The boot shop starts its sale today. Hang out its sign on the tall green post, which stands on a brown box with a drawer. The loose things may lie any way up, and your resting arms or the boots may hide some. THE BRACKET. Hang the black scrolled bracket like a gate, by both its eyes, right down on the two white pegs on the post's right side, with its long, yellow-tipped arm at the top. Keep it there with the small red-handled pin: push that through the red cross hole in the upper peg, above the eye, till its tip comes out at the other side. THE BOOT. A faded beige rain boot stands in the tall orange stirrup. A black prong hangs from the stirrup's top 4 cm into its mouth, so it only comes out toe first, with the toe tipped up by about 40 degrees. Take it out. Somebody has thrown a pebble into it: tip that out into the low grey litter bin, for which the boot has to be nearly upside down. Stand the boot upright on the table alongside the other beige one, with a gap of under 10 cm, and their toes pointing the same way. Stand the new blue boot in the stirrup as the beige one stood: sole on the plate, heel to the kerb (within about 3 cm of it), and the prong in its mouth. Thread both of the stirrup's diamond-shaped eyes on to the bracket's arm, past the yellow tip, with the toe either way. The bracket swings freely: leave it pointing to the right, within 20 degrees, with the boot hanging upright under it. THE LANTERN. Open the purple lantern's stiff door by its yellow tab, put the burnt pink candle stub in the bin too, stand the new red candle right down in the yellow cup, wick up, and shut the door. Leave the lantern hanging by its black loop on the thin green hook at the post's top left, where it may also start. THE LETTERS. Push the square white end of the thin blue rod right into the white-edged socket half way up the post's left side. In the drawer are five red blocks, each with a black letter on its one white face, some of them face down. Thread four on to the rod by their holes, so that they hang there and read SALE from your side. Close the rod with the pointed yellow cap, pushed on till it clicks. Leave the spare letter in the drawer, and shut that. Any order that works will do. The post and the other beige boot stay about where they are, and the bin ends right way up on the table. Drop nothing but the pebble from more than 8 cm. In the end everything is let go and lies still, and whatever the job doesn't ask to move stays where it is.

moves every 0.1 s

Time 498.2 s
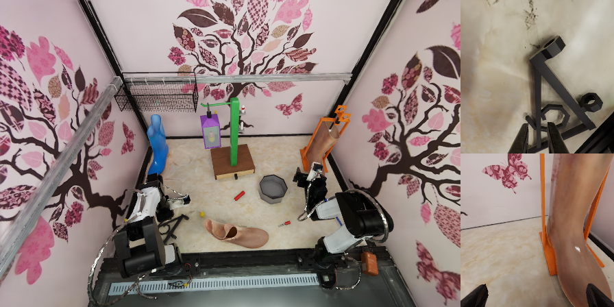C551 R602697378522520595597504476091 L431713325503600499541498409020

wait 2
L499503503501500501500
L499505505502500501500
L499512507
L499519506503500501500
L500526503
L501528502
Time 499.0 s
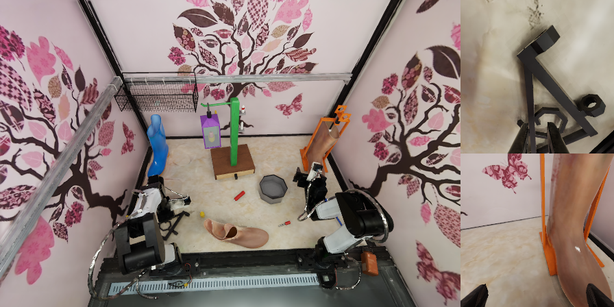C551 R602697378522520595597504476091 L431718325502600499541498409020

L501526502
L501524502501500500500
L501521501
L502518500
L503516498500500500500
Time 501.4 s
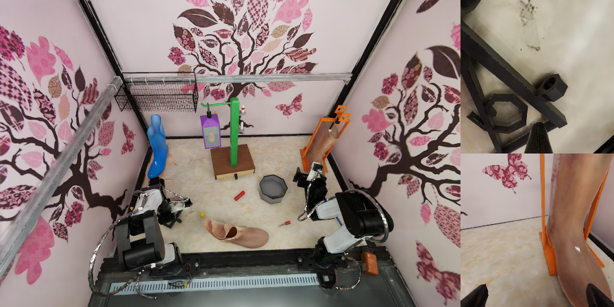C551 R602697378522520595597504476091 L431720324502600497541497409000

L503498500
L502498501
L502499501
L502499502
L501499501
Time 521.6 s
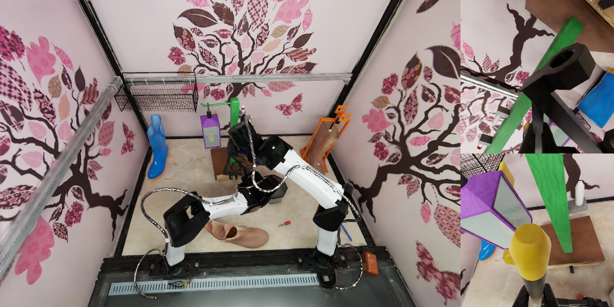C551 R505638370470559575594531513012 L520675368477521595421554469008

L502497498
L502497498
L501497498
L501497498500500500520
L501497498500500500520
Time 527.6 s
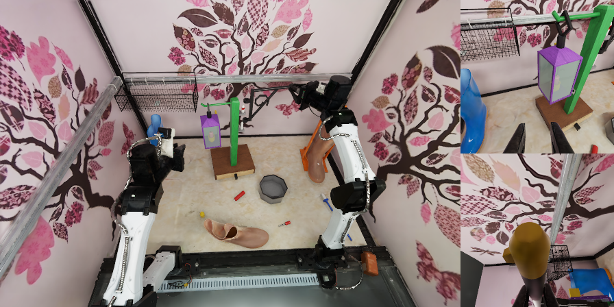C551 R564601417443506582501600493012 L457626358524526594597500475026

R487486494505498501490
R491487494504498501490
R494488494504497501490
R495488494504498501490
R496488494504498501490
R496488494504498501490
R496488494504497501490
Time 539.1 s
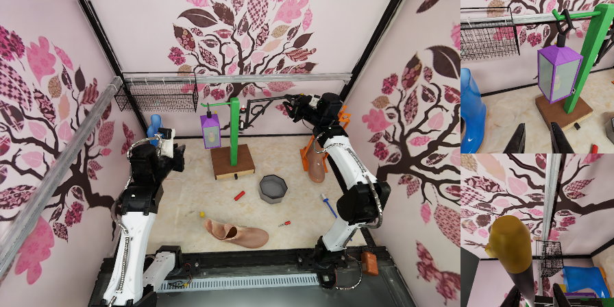C551 R561614413441503580501600497028 L457626358524526594597500475026

R504492497502501503500
R505492493
R507494490
R508495488
R508495488
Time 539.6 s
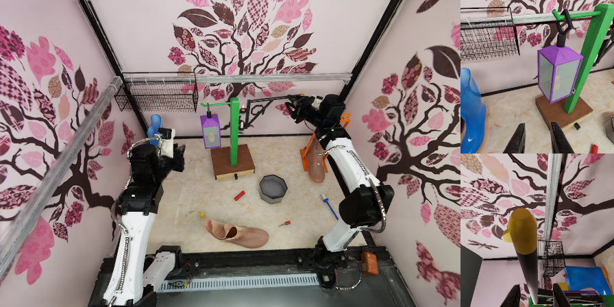C551 R563613411441501581499600498028 L457626358524526594597500475026

R507496490
R506497492
R504498494
R503499496
R502499497
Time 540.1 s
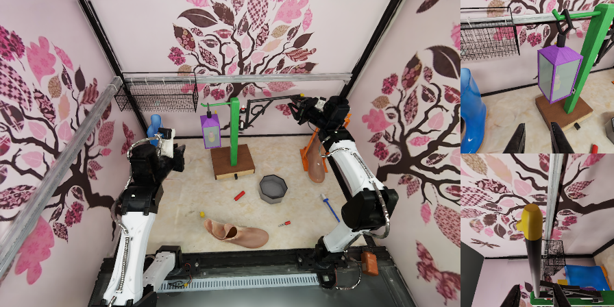C551 R565612408441501581499600498028 L457626358524526594597500475026

R501499498
R501499499
R501499499
R501498499
R501499499
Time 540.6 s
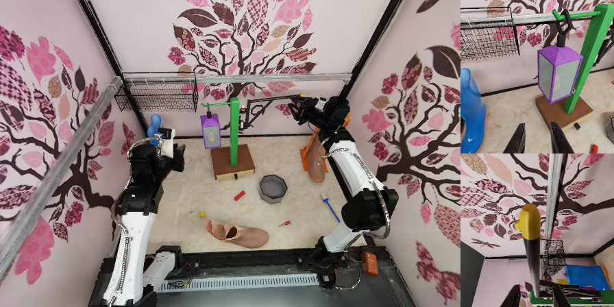C551 R565613408441501581499600499028 L457626358524526594597500475026

R501498499
hold
hold
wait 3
R501501498
R502500495500499499500
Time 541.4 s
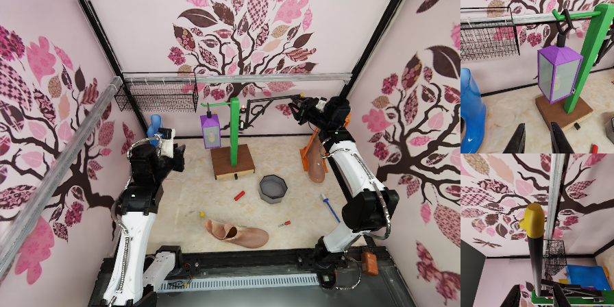C551 R565612408441500581498600499028 L457626358524526594597500475026

R506502488499499499500
R509504483498499499500
R511519474492499497500
R511533469486500496500
R508558460476499494500
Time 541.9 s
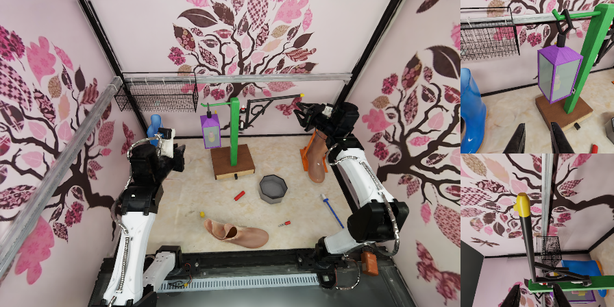C551 R570616398442506581500600493028 L457626358524526594597500475026

R504577454469499492500
R502587450465499491500
R501590448464499491500
R502589448464499490500
R503587447464499490500
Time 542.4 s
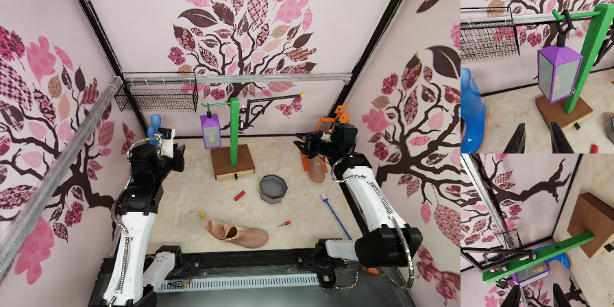C551 R571643379443539572508590457028 L457626358524526594597500475026

R504586445464499489500
R504585443464498489500
R505584441464498489500
R505581439465497489500
R505579437465496489500
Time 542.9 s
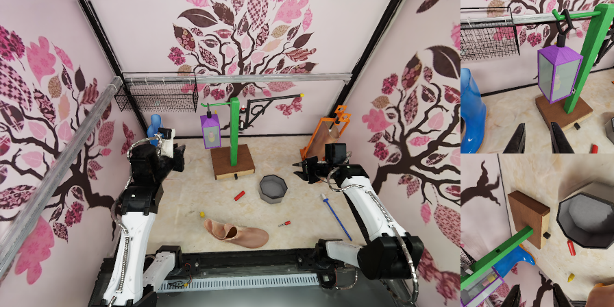C551 R573671359448570549517565426028 L457626358524526594597500475026

R506576436465495489500
R507574436464495489500
R507573436464495489500
R507570438464494489500
R507568440465494490500
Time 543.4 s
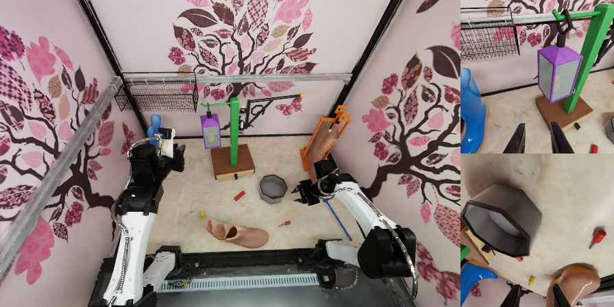C551 R575698339455588516525530408028 L457626358524526594597500475026

R507556446469495491500
R507545451473495493500
R505530461479496495500
R504521468483496496500
R503512475487497497500
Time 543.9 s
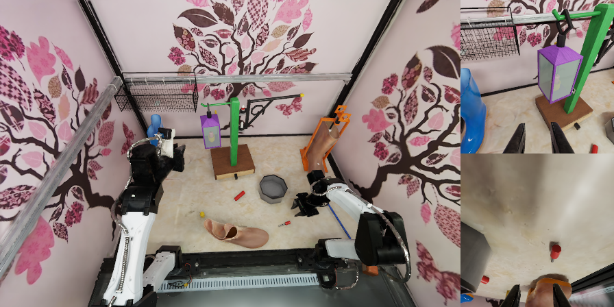C551 R577712328460591496529508405028 L457626358524526594597500475026

R502508479489497497500
R501506481490497497500
R501506481490497498500
R502505482490498498500
R502505482490498498500
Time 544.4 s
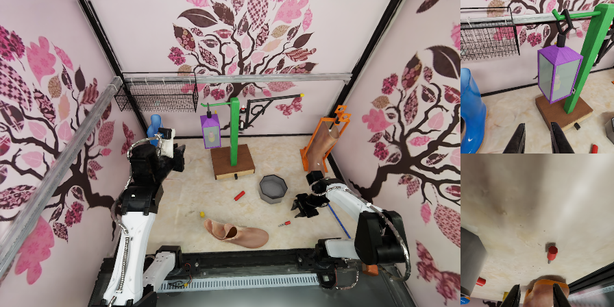C551 R577712327461592493530506405028 L457626358524526594597500475026

R502504483491498498500
R501502487493499499500
R500501491495499499500
R500500495
hold
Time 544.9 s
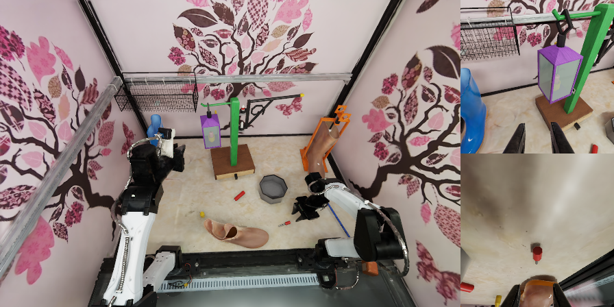C551 R577713323462592486532498405028 L457626358524526594597500475026

hold
R500499502
R500499502
R500499502
R500499502
R500499502
R500500502
R500500502
R500500502
R500500502
R500500502
R500499502
R500499502
R500500502
R499502505502502500500
R498505507503503500500
R495512507504505499500
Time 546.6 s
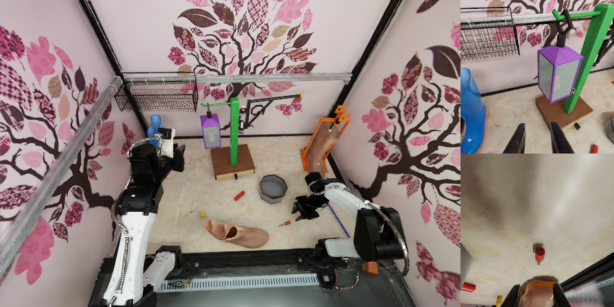C551 R577714325462592488531500405028 L457626358524526594597500475026

R493518504503506499500
R491523499502505499500
R491525499501505499500
R492524499501504499500
R493523498500503500500
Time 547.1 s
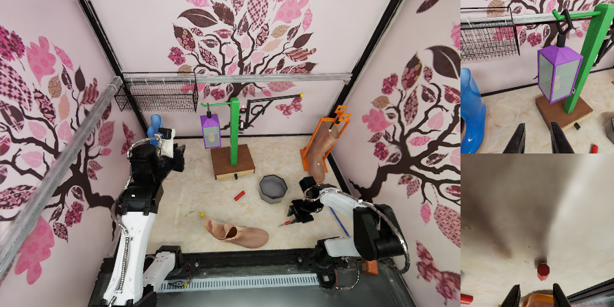C551 R573722324463592490529501404028 L457626358524526594597500475026

R494519497
R495517496499502500500
R496512495498501500500
R498510494
R499506494
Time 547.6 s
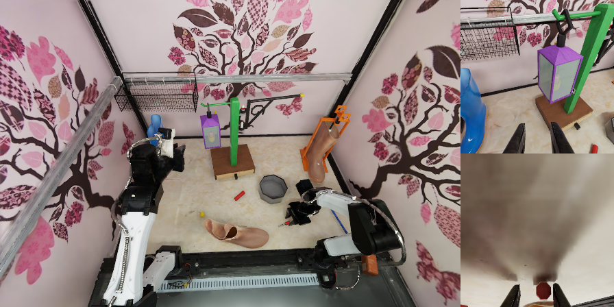C551 R572726323463592490528501404028 L457626358524526594597500475026

R499505494
R499504494498501500472
R500503494498501500472
R500503494498501499489
R500503494498501499490
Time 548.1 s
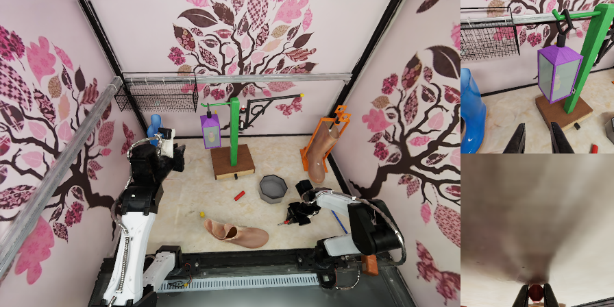C551 R572727323463592489528500404012 L457626358524526594597500475026

R500503495498501500490
R502498492497501499490
R502494489495500499490
R502486489495500499490
R502478492497500499490
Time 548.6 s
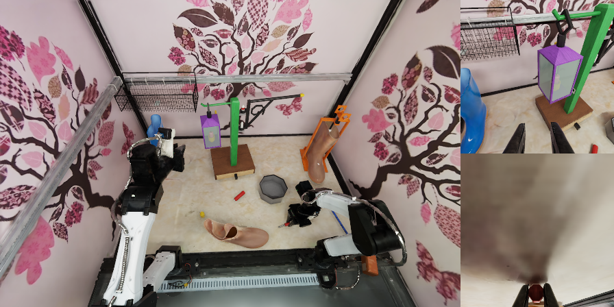C551 R572726320464592486528496404012 L457626358524526594597500475026

R500475501501500500490
R499476509504500500490
R499484507
R500490504
R500493502
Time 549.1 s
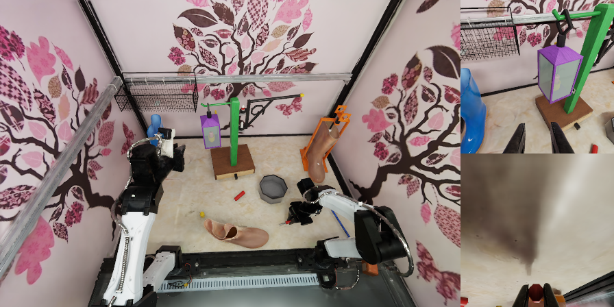C551 R572721321464592487527498404012 L457626358524526594597500475026

R500493503
R500493504
R500493504
R500494504
R500496503
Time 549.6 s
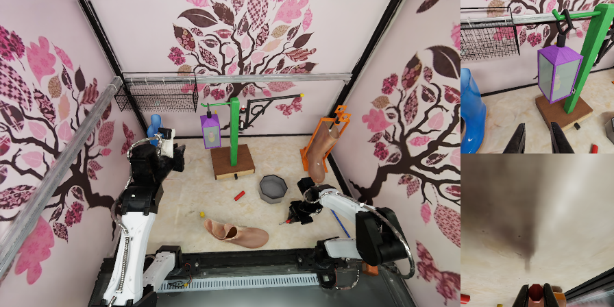C551 R572719321464592488527499404012 L457626358524526594597500475026

R500498501
hold
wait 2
R500500502501499500490
R500499503503498500490
R499497506505496500490
